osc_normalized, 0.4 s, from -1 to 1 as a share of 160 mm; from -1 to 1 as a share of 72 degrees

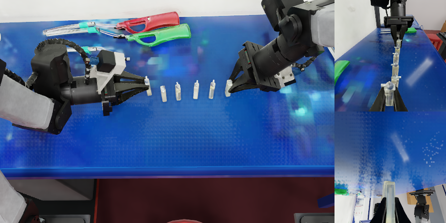R 301 -97 46, -12 60 -79, -99 -17 1, 14. L 297 95 72, 18 -97 -18, -98 -18 2, 13. Camera -32 15 702, 39 4 -92, 0 -100 -5

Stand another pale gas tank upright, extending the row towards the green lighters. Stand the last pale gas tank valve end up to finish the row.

[-0.004, 0.004, -0.052, 0.003, -0.001, 0.000, 1.00, -0.010, 0.003, -0.116, 0.005, 0.013, -0.007, 1.00]
